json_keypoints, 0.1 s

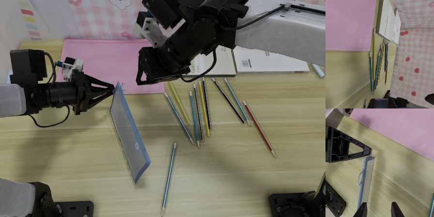R 267 79 178, 12 53 -84, 46 -78 -42, 30. L 296 179 99, 34 -86 -38, 16 -34 93, 16. Camera -52 59 596, 50 -3 -87, -4 -100 1
{"right": {"points": [252.3, 15.4, 279.0, 255.2, 98.4, 188.7, 278.5, 59.0, 167.4]}, "left": {"points": [254.7, 282.4, 144.0, 298.6, 172.9, 115.4, 292.9, 185.4, 81.8]}}

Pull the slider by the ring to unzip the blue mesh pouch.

{"right": {"points": [245.7, 44.3, 286.4, 256.8, 121.7, 191.9, 274.5, 78.8, 172.3]}, "left": {"points": [254.7, 282.4, 144.3, 297.3, 175.7, 108.2, 294.2, 182.6, 89.7]}}
